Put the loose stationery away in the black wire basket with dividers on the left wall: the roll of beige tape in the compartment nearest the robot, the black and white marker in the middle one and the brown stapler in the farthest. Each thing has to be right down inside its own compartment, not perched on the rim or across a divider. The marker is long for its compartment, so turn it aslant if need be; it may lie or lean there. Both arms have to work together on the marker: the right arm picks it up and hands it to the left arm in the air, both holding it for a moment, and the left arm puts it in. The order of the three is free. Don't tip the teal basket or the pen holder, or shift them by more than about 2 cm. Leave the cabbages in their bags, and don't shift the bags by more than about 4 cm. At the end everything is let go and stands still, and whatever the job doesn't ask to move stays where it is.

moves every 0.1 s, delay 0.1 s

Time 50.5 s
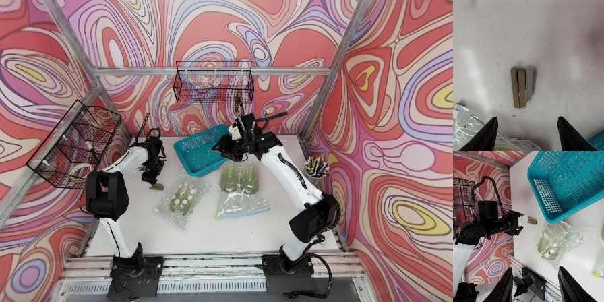C550 R489646368429563531566575501045 L408704373482598505515498599061

L502506493495502499500
L502506493495502499500
L502506493495502499500
L502506493495502499500
L502506493495501499500
L501506493495501500500
L501506493495501500500
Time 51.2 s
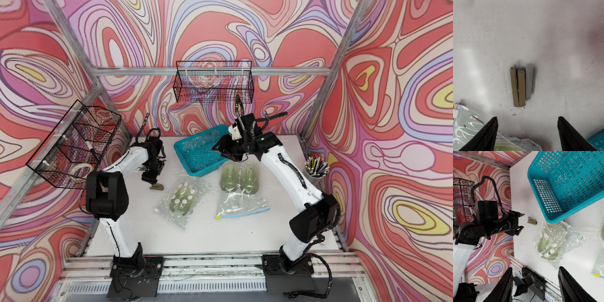C550 R489646368429563531566575501045 L409704373483598505516498599061

L501505493495501500500
L501505493495501500500
L501505493495501500500
L501505493495501500500
L501506493495501500500
L501505494496501500500
L501504495497501500500
L501503496
L501503496
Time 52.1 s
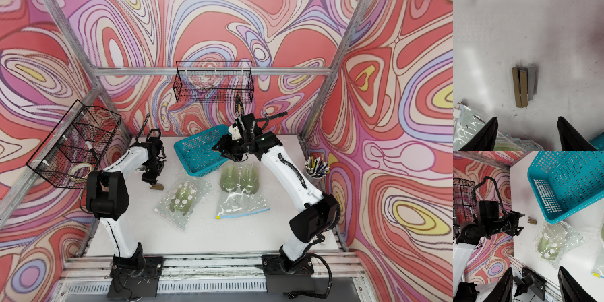C550 R489646368429563531566575501045 L409705372483599503516500599061

L501503496
L492514498
L483525500
L484524501
L483526504
L486522507
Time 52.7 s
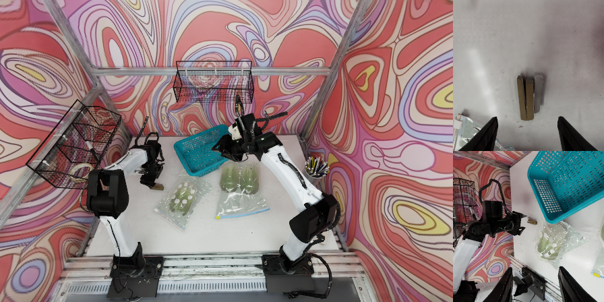C550 R489646368429563531566575501045 L404711371483599499516503599061

L488523507502502500500
L490521506
L493519505
L495516505
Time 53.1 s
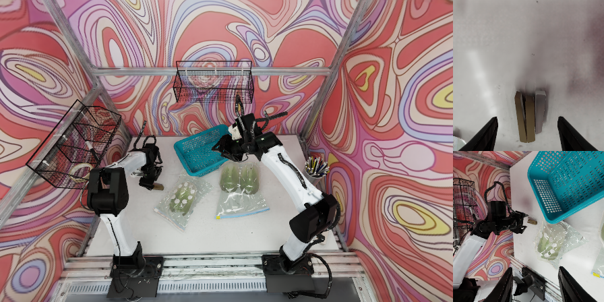C550 R489646368429563531566575501045 L402717371483599500518504598061

L497514505
L498513504
L498513503
L498513502
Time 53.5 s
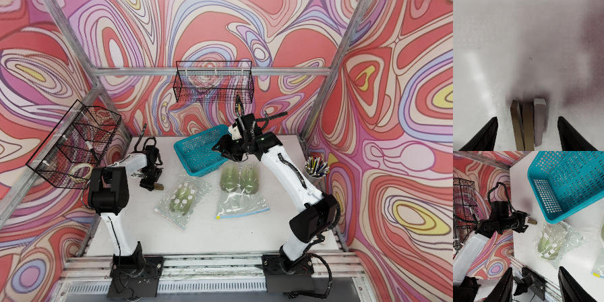C550 R489646368429563531566575501045 L401720372483599501519503598061

L497513502
L498509502
L498506502
L498504502
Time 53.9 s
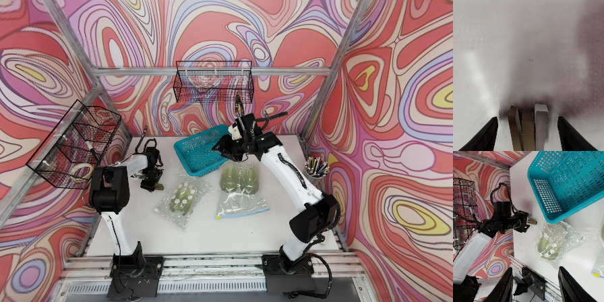C550 R489646368429563531566575501045 L401723372483599501519502598061

L498504501
L498504501
L498504500
L498503500
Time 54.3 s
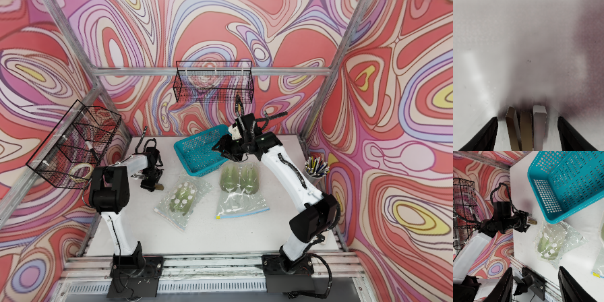C550 R489646368429563531566575501045 L401723372483599501519502598061

L498503500
L498503499
L499503500
L499503500
L499502500
L499502500
L499502500
L499502500
L499502500
L499502500
L499502500
L499502500
L499502500
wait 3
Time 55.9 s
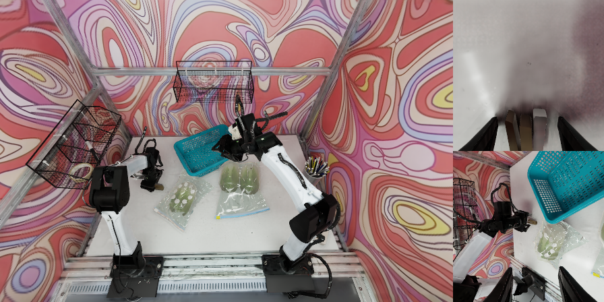C550 R489646368429563531566575501045 L401724372483599501518502598061

hold
L500500499500500500460
L500500499500500500460
L500500500500500500460
L500499500500500500464
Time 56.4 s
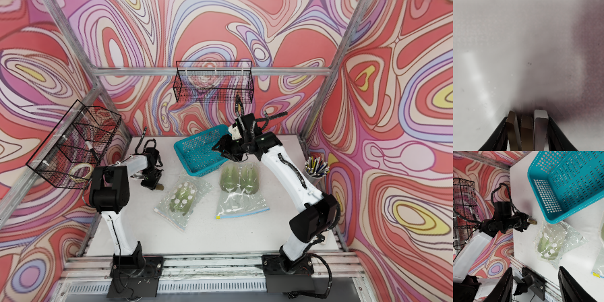C550 R489646368429563531566575501045 L401724372483599501518502598037

L500499500500500500464
L500499500500500500464
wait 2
L500483500
L500467501
L496444509504510507490
L492423519509519514490
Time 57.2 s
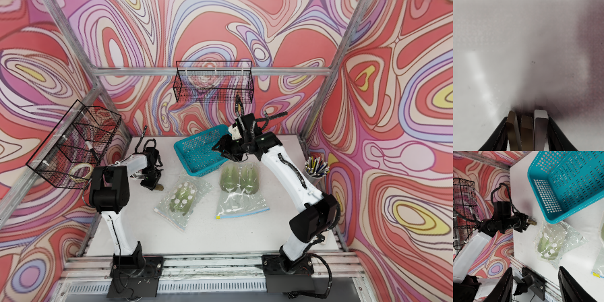C550 R489646368429563531566575501045 L401722372483599499519504598037

L487411525512529523490
L485407527514534529490
L485407531513537534490
L484407534512537536490
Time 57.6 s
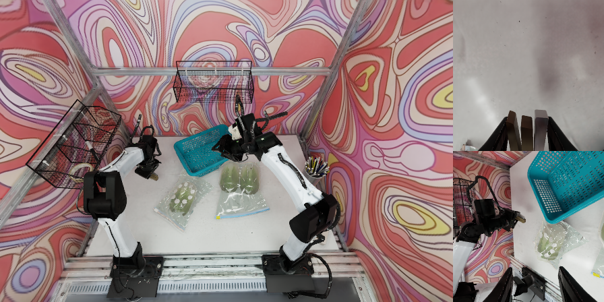C550 R489646368429563531566575501045 L398701379469594516543499590037

L484403541513536537490
L486399544514534537490
L487393546516532537490
L489389546517529536490
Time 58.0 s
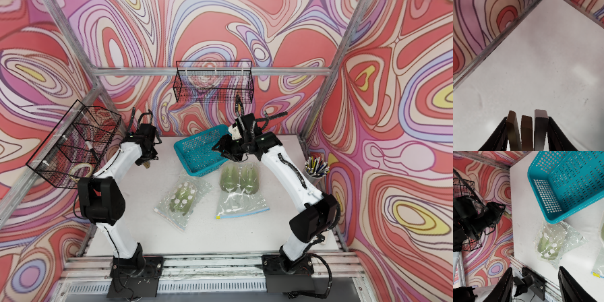C550 R489646368429563531566575501045 L394677392451578540575513565037

L490385543517526536490
L491381540518524537490
L488380534516521538490
L486380529515518538490
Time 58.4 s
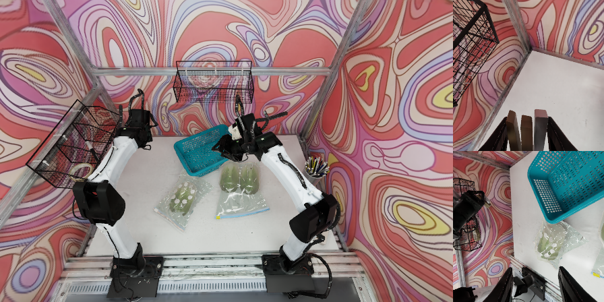C550 R489646368429563531566575501045 L392655403445559559583530547037

L476382523512515538490
L468388520508513538490
L447424514497511531490
L434456510488512523490
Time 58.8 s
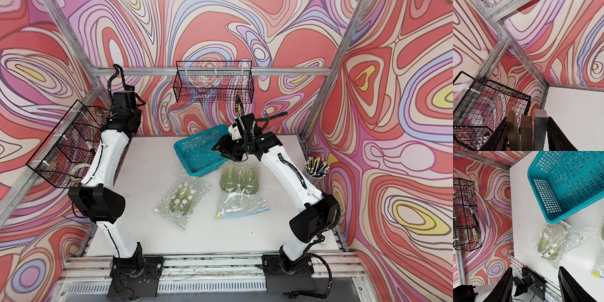C550 R489646368429563531566575501045 L385625411441535573576554536037

L435498505481511512490
L444528503477511504490
L475529503482510500490
L500515505490510499490
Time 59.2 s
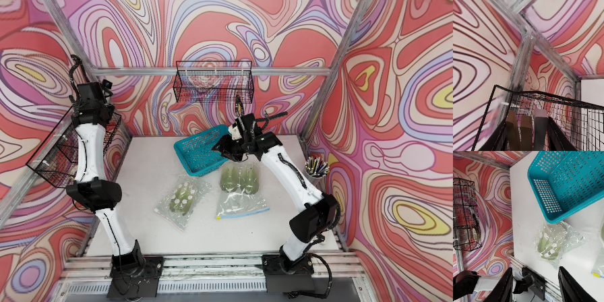C550 R489646368429563531566575501045 L358625411438541567569569522037

L514496504499509499490
L514480501505506500490
L511474502508504501490
L509472502509503502490
